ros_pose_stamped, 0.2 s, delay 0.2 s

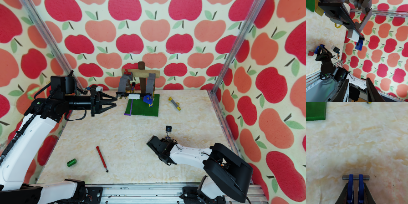R 265 -143 46, 69 -20 -70, -23 -97 5, 21. L 294 115 379, 28 -90 -32, 21 -27 94, 29. Camera -59 -56 798, 65 0 -76, 0 -100 0
right_pose: {position: {x: 0.2651, y: -0.1428, z: 0.0457}, orientation: {x: 0.915, y: -0.098, z: 0.385, w: 0.067}}
right_gripper: {position: 0.0210}
left_pose: {position: {x: 0.2942, y: 0.1155, z: 0.3794}, orientation: {x: 0.795, y: 0.173, z: 0.052, w: 0.579}}
left_gripper: {position: 0.0291}

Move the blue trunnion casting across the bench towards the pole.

right_pose: {position: {x: 0.2697, y: -0.1281, z: 0.0400}, orientation: {x: 0.916, y: -0.100, z: 0.385, w: 0.040}}
right_gripper: {position: 0.0000}
left_pose: {position: {x: 0.2943, y: 0.1154, z: 0.3791}, orientation: {x: 0.796, y: 0.173, z: 0.052, w: 0.578}}
left_gripper: {position: 0.0283}
